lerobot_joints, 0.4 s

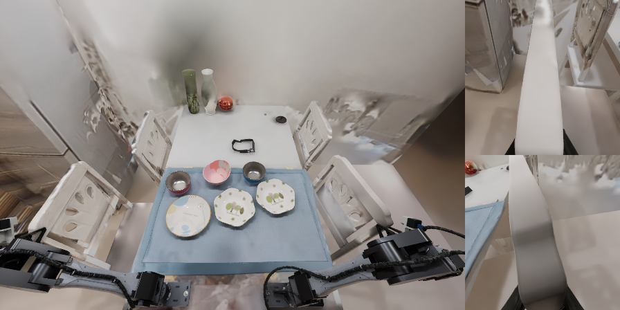R joints -83 123 83 -44 -69 -71, 209 -609 106, 93 9 -35, 1 -98 -21, 33. L joints 87 141 121 -71 65 79, 175 698 131, 90 -4 -42, 3 -98 17, 28. Camera -118 -12 870, 68 0 -73, 0 -100 1
{"right_j1.pos": -82.6, "right_j2.pos": 123.4, "right_j3.pos": 82.7, "right_j4.pos": -43.7, "right_j5.pos": -69.3, "right_j6.pos": -71.0, "right_grip.pos": 35, "left_j1.pos": 87.2, "left_j2.pos": 141.0, "left_j3.pos": 121.5, "left_j4.pos": -70.8, "left_j5.pos": 65.0, "left_j6.pos": 79.1, "left_grip.pos": 30}

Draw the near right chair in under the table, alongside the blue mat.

{"right_j1.pos": -84.7, "right_j2.pos": 111.9, "right_j3.pos": 63.1, "right_j4.pos": -36.3, "right_j5.pos": -71.5, "right_j6.pos": -62.5, "right_grip.pos": 0, "left_j1.pos": 86.8, "left_j2.pos": 136.9, "left_j3.pos": 110.5, "left_j4.pos": -83.0, "left_j5.pos": 61.8, "left_j6.pos": 92.4, "left_grip.pos": 0}
